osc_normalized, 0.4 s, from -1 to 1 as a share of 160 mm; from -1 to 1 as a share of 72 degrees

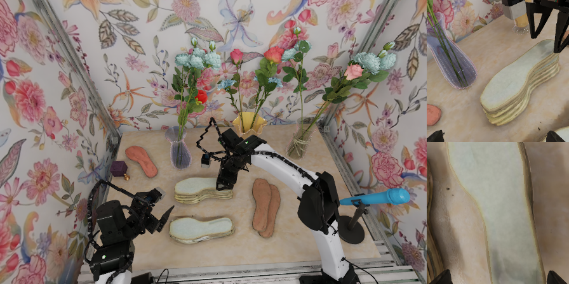R 358 45 138, 1 44 -90, 96 -24 -11, 75. L 240 247 223, 77 -50 -40, -61 -75 -25, 80. Camera -80 79 883, 65 -2 -76, -5 -100 -2

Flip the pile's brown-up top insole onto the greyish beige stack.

[-0.223, -0.464, 0.158, -0.093, 0.040, -0.476, -0.61, 0.005, -0.459, 0.001, 0.061, -0.343, -0.367, -0.73]
